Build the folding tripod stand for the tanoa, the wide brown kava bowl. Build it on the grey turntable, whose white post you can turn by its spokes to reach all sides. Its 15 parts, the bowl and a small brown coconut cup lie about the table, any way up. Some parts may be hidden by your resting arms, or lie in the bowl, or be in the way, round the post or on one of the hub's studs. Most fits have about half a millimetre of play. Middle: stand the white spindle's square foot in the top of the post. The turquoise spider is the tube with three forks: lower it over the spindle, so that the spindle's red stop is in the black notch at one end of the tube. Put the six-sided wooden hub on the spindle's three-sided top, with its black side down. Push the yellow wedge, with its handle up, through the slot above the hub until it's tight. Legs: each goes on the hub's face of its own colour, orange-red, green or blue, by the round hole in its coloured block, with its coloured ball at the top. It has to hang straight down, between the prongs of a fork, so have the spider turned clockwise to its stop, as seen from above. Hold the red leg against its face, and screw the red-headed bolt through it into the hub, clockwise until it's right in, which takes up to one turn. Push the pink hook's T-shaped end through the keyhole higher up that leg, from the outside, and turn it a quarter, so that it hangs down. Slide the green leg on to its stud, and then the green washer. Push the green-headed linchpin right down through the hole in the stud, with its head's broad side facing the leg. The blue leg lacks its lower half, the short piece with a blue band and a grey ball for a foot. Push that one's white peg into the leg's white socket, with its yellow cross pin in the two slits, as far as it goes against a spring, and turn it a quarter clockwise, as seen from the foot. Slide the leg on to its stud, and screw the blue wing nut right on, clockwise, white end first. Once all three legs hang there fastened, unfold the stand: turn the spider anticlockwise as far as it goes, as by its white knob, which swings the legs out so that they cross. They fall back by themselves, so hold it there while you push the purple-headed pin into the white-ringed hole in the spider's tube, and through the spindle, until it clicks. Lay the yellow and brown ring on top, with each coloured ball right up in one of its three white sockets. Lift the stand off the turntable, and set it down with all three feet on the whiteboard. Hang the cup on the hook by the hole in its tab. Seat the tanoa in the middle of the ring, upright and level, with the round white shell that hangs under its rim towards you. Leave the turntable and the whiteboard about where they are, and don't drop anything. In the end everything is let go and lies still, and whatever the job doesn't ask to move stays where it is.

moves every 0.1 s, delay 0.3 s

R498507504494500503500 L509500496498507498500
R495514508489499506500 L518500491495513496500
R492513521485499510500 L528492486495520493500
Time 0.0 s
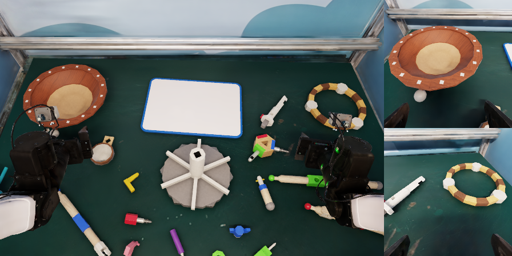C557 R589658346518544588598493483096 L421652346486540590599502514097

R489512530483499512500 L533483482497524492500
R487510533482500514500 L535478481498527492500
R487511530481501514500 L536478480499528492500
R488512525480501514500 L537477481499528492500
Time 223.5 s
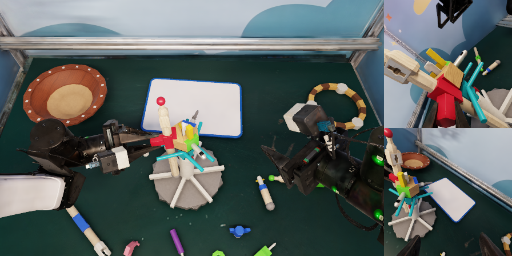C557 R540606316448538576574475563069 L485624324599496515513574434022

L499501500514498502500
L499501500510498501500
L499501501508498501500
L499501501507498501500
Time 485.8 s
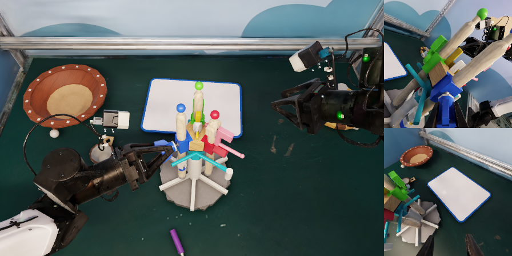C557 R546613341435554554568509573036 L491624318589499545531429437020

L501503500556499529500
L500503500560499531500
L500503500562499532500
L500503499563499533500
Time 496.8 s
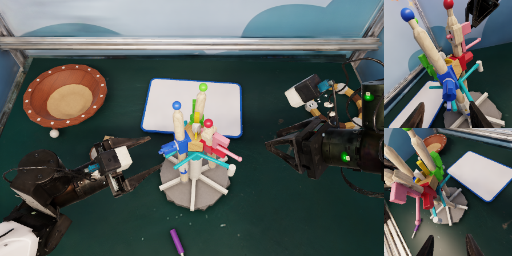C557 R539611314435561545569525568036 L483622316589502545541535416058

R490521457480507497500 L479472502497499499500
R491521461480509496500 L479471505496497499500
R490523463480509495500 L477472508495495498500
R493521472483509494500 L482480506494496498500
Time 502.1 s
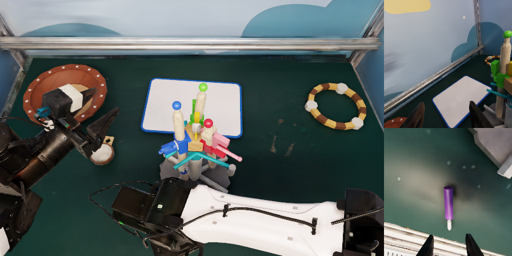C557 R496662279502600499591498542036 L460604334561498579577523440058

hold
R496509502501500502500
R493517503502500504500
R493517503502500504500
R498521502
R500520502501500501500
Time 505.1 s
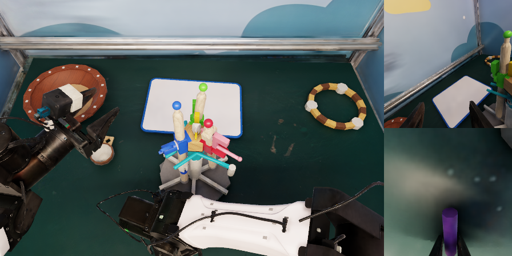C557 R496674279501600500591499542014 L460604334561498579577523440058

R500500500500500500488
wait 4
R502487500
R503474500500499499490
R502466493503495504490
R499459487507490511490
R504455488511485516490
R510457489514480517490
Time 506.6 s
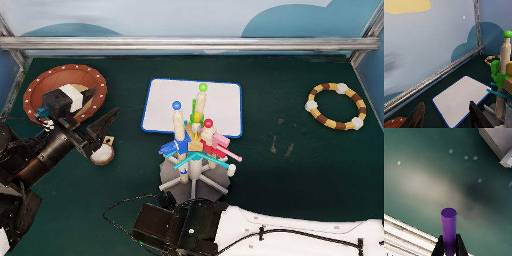C557 R501662275490599508585504553012 L460604334561498579577523440058

R509461512522481514490
R508460514523482513490
R507459516524483512490
R507459517525484511490
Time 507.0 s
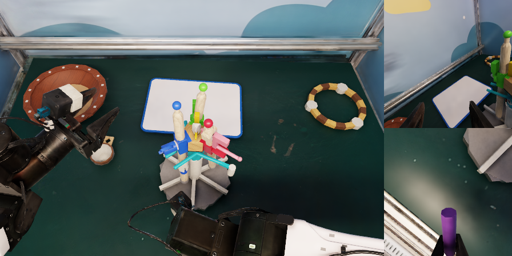C557 R508652277475595521574505568012 L460604334561498579577523440058

R507459518526485510490
R508459519527486509490
R507458520528487508490
R506457520528488508490
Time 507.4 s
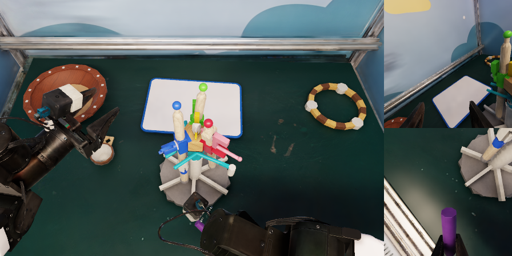C557 R513642280461585534561496579012 L460604334561498579577523440058

R506455521529489507490
R506454521530490506490
R505453521531491506490
R505453521531492505490
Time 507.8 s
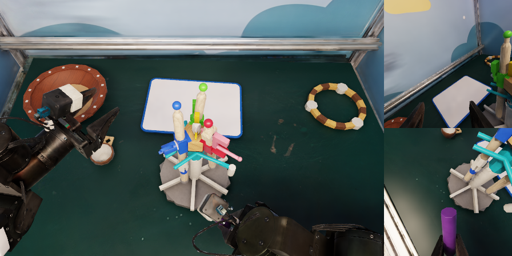C557 R517633285451573548552480583012 L460604334561498579577523440058

R501463516523494505490
R500463514522495504490
R500464513521495504490
R501464513521496505490
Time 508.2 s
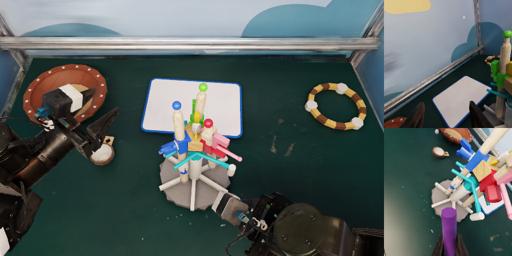C557 R521623290445558561546460579012 L460604334561498579577523440058

R500468510516497506490
R498470508515498506490
R498472507513498505490
R499473507513498506490
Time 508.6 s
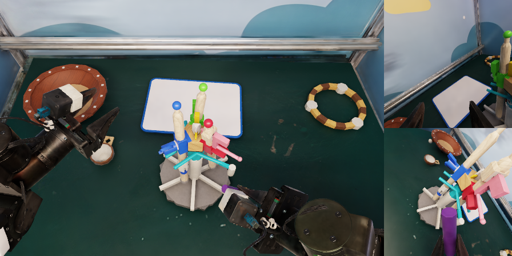C557 R523618294443548567542446573012 L460604334561498579577523440058

R500472507512499506490
R500472506512499507490
R499473505512498506490
R500473505512499506490
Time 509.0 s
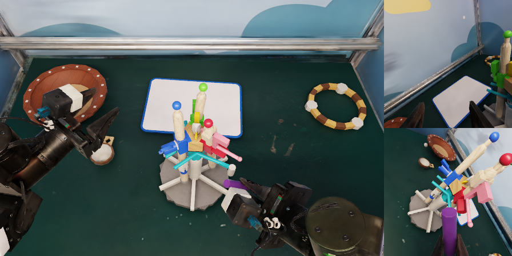C557 R524615296443542571540439569012 L460604334561498579577523440058

R499475504510499506490
R498477503507499507490
R497480502506499507490
R497482501505499507490
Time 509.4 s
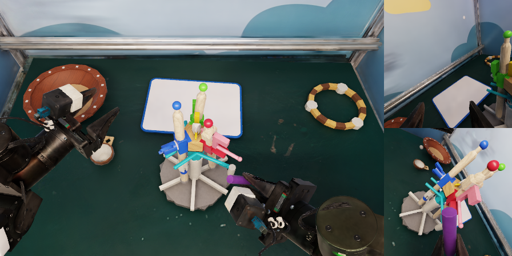C557 R524612297442537573539434564012 L460604334561498579577523440058

R497482500504499507490
R497482500504499507490
R497484500504499506490
R497487500503499505490
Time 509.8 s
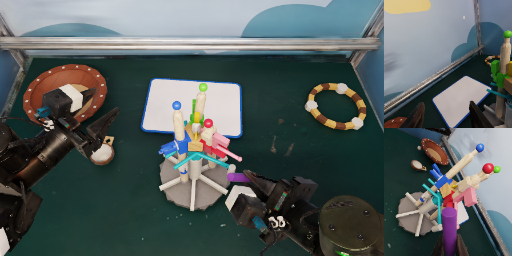C557 R524611298442535574540433563012 L460604334561498579577523440058

R498492500501499503490
R499497499
hold
R504489505508500500490
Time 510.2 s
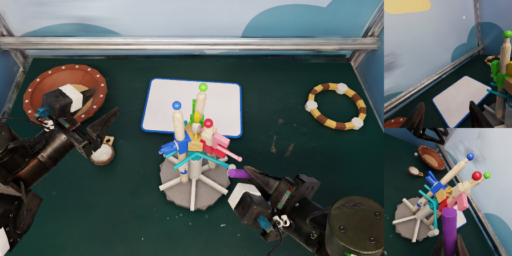C557 R524607298441529575543433560012 L460604334561498579577523440058

R508479511516501499490
R511472515523502497490
R511470515526502496490
R509469515527503495490 L500502500499500500500
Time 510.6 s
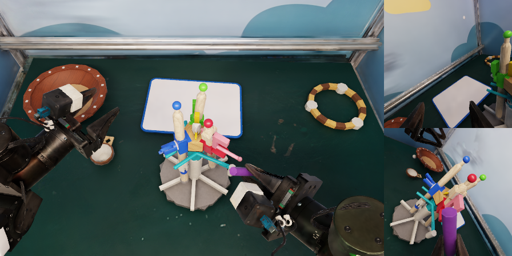C557 R525605299441526576544431558012 L460604334561498579577523440058

R509467515528504494490 L501505500497500500500
R508469515528505493490 L508503504492503500500
R508469515528506493490 L515500508487506500500
R507471514526507493490 L524488512484508500475
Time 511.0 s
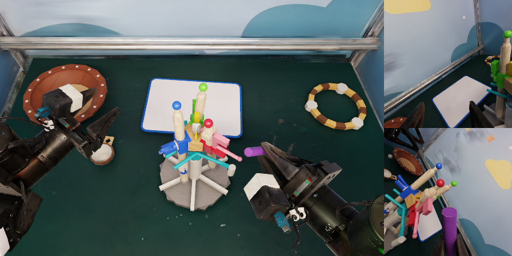C557 R530595304445507583545419536012 L460604334562499579577523440058

R506473513524507493490 L530480515483510500475
R504478509520505494490 L527485511484509500486
R505480508519506495490 L528489508483509500500
R505481508519507495490 L530491506482509501500
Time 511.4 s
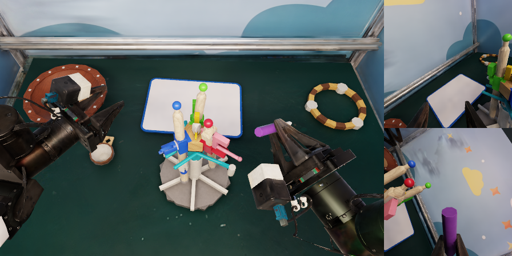C557 R533586309452488587542410510012 L465602336566506575573518435041

R504484508517507495490 L530489505483509501500
R505484510517508494490 L531485502484509501500
R506483509518508494490 L532486499483509501500
R506485508516508495490 L530489499484508501500
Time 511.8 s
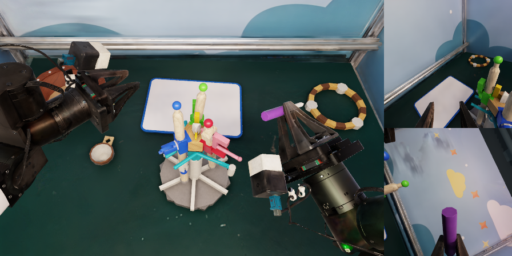C557 R535580312458473587538408490012 L475595340573515567567510426034

R504488509515508494490 L531490496483508502500
R503490510514509494490 L532491493482509503500
R503493510512508494490 L529493493484508503500
R504497512511508494490 L530493488484509503500
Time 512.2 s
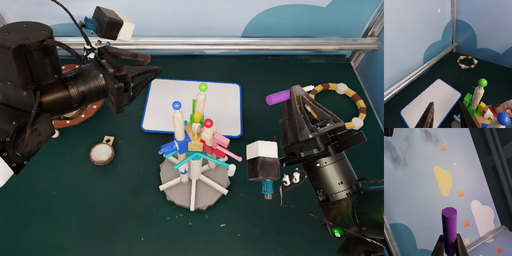C557 R537576316465461585532409472012 L486587340578522558559502419034

R504500514510508493490 L531495484482509504500
R504499511509506495490 L528496486484508504500
R505504511507505495490 L529496482484508504500
R508507510505504496490 L529499479483508505500
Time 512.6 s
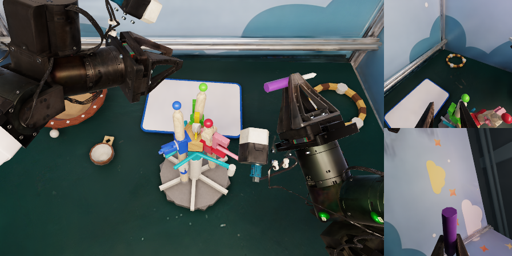C557 R538574321470454584523411460012 L496581338583530548552494415034

R508509510503503496490 L527499481485508505500
R503509506501501496490 L528498479486508505500
R499507503 L525499480487507505500
R497507502499499498490 L523500482489506504500
